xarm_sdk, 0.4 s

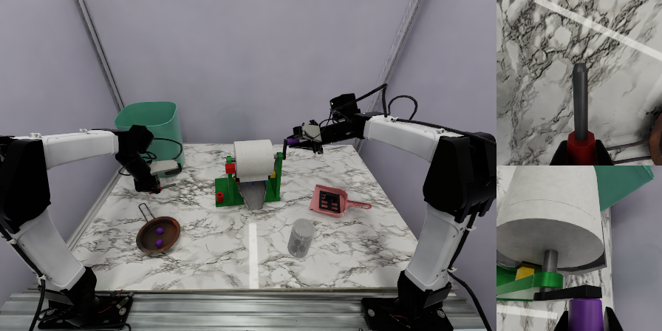R 432 -147 235, 28 84 -47, 78 9 62, 23. L 350 323 90, 22 -12 -97, -89 -43 -15, 18. Camera -176 7 636, 77 -1 -64, 0 -100 1
right.set_servo_cartesian([431.8, -146.7, 235.2, 127.1, -38.5, 136.3])
right.set_gripper_position(210)
left.set_servo_cartesian([350.0, 323.0, 89.6, -171.4, -11.8, -66.1])
left.set_gripper_position(165)

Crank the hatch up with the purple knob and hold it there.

right.set_servo_cartesian([440.0, -151.6, 198.5, 134.5, -39.9, 130.2])
right.set_gripper_position(163)
left.set_servo_cartesian([338.2, 258.7, 141.2, -138.2, -4.6, -85.0])
left.set_gripper_position(0)
